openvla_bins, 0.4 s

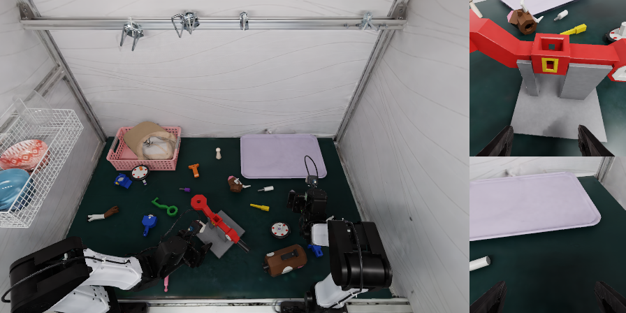R 268 146 961, 10 -34 93, 99 11 -6, 91. L -114 288 865, 52 -17 83, 79 48 -40, 64. Camera 900, 0 -65 -76

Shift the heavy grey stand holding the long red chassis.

128 128 128 128 128 128 255 149 133 128 128 136 140 178
